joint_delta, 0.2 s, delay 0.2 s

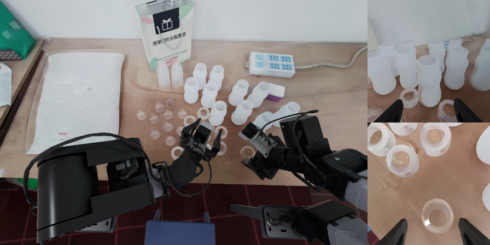R joints 20 60 21 -26 -14 -26, 184 -195 31, 28 36 -89, 76 -65 -2, 69. L joints -70 125 35 83 -41 -4, 252 -59 78, 87 -49 -8, -50 -87 -2, 68. Camera 53 5 573, 40 2 -92, 3 -100 -1

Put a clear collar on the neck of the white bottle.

R514552464618517528499 L503504505510507505499
